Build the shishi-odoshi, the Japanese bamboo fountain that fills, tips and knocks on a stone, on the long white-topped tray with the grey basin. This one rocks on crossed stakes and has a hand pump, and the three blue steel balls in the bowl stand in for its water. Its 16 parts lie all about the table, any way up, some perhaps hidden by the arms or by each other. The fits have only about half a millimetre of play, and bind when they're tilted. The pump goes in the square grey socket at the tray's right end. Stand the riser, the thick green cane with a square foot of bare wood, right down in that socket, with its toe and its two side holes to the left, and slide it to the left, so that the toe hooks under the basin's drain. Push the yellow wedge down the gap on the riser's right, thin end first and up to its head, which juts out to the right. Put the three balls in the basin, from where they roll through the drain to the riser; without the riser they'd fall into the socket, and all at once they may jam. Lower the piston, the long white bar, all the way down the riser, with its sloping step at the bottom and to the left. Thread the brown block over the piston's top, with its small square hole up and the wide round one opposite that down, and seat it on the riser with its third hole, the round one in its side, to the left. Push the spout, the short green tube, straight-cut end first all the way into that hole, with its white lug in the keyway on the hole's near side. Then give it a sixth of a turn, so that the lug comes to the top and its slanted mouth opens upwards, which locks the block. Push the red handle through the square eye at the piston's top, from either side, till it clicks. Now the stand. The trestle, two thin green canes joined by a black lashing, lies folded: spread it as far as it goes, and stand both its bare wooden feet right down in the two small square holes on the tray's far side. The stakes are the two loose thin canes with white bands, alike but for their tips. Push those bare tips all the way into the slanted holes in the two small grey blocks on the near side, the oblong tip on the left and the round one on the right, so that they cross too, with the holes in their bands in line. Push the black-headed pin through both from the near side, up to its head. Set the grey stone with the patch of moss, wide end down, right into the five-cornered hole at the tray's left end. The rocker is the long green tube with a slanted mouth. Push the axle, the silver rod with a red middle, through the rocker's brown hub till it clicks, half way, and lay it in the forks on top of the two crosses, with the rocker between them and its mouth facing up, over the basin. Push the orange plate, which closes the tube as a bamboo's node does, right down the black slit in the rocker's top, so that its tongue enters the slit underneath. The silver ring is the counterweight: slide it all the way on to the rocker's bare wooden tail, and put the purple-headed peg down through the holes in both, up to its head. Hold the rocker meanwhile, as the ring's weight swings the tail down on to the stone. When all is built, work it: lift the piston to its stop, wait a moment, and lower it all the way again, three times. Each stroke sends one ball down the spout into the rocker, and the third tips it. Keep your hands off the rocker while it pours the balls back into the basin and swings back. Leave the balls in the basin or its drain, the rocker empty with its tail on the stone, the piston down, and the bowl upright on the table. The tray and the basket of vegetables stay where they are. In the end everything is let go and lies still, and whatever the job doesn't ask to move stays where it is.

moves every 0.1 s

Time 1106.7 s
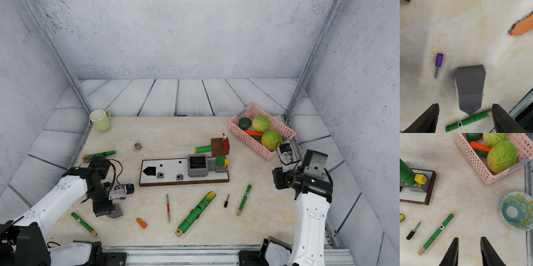C550 R571673346485573567598501521026 L411705328497600501538502407066

L498495494497498500500
L498496495
L499497496
L499498497
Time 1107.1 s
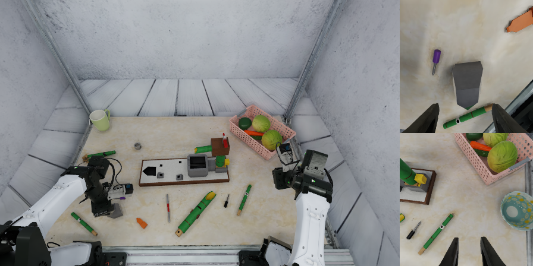C550 R571674346485573567598501521026 L411704326497600498539500408066

L500499499
hold
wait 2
L501509501
L501518500
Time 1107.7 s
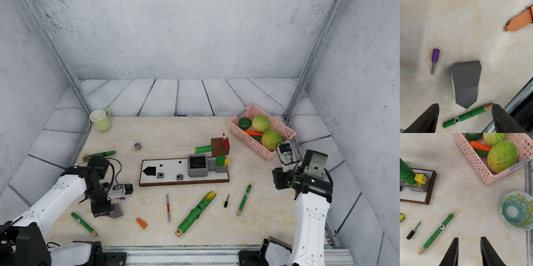C550 R571674346485573567598501521026 L411704326497600498539500408066

L501519500
L500523498
L501521501
L501521501
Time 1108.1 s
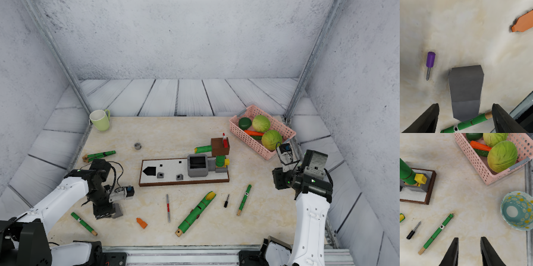C550 R571674346485573567598501521026 L411709326497600498539499408066

L500519501
L500517500
L500514500
L501514499
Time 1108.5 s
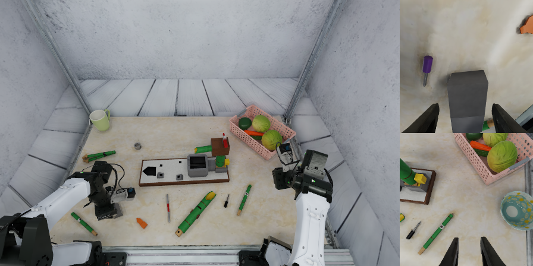C550 R571674346485573567598501521026 L411712326497600499539500408066

L501514499
L500516498
L500513497
L500510497
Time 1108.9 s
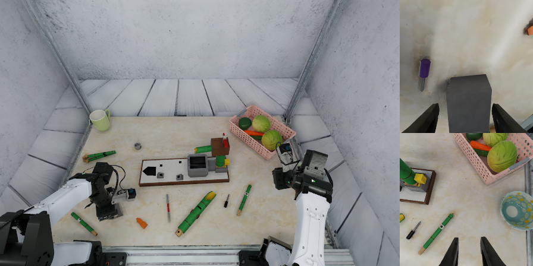C550 R571674346485573567598501521026 L411715327497600499539500408066

L500507497
L500507497
L500507496
L500505496
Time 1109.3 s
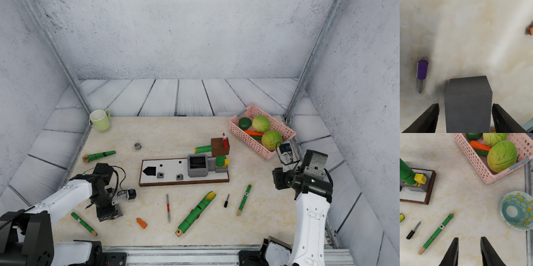C550 R571674346485573567598501521026 L411716327497600499539500408066

L501503498
hold
hold
hold
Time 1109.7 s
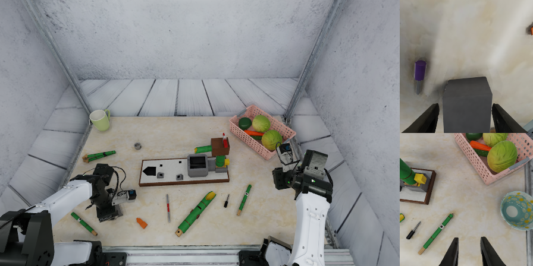C550 R571674346485573567598501521026 L411717326497600499539500408066

hold
L501500499500500499460
L500500499500501499460
L501500500500501499460
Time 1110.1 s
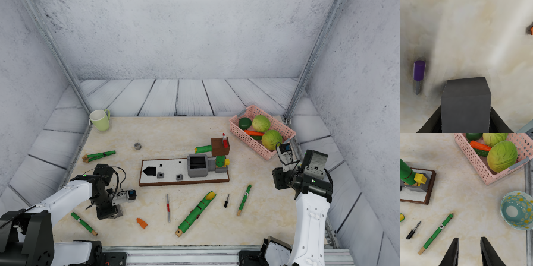C550 R571674346485573567598501521026 L411717326497600499539500408046

L501500500500501499460
L500500500500500499460
L500500500500500499460
hold
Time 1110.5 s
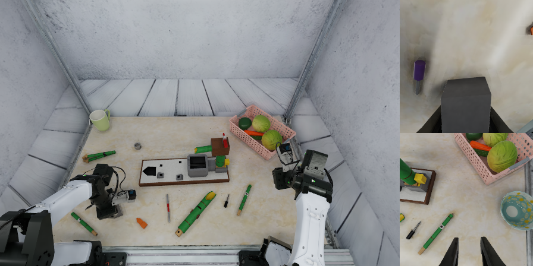C550 R571674346485573567598501521026 L411717326498600499540500408046

hold
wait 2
R493502501501496497500 L501491500
R486504501501492495500 L500483500
R476507502502486491500 L503471504500502500490
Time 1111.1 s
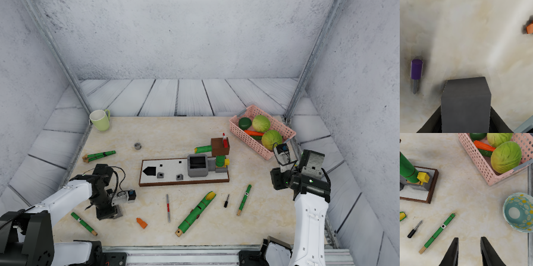C550 R568674346483574566597499525026 L411716325498600497540498408046

R471509503503482487500 L505461510501503500490
R470510504505481485500 L511460521502507500490
R472509505506481484500 L517464525501510500490
R482505505506487488500 L516475518499510500490
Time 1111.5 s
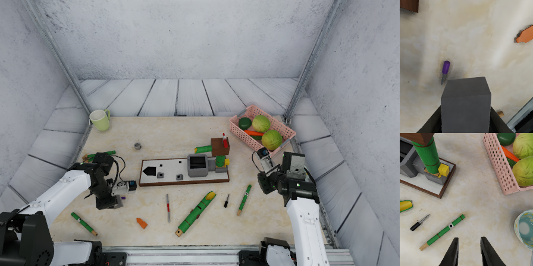C550 R557678346478575563588488545026 L414705333498600500535501406046

R485503506506488489500 L518482521498510501490
R485503506507488489500 L520484524499511501490
R480505506507487489500 L523483531500512501490
R478505505508486489500 L524484537501512500490
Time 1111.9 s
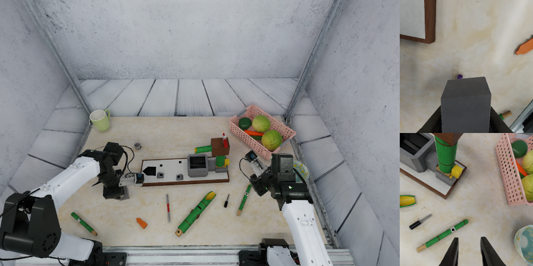C550 R551680346476574562579478557026 L420702341498600498524499403046

R478504506508486489500 L524485537501511500490
R480503507509487489500 L524487535501511501490
R479504508509487489500 L526490535501511501490
R478505508510487489500 L526493535500511501490
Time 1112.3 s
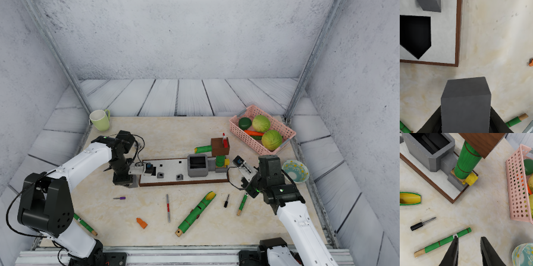C550 R543682347473573562567468567026 L428700353498600499514499401046

R477504508510487490500 L525495535500510501490
R475505509511487490500 L524499535500509500490
R474505509511487490500 L525501534501509500490
R475505509511488490500 L523502531501508500490
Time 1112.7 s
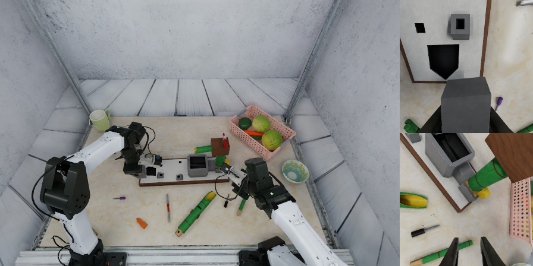C550 R534685347470572563552457574026 L435701365498600499506499400046

R470505510513487490500 L523507528501508500490
R465505511515485489500 L521510526500507501490
R473503510513489492500 L516507518500506501490
R472502511514490492500 L512508512501504500490
